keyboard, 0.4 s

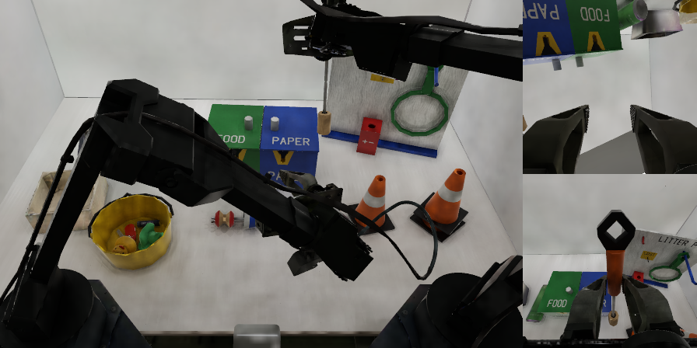R 115 326 664, 8 49 87, 100 -5 -6, 20. L 15 494 492, -48 16 86, -87 -14 -46, 43. Camera 697, 0 70 72, 100 0 0

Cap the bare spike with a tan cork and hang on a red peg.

R> d19 f36 w34 i4 e7 l2 x20 L> r1
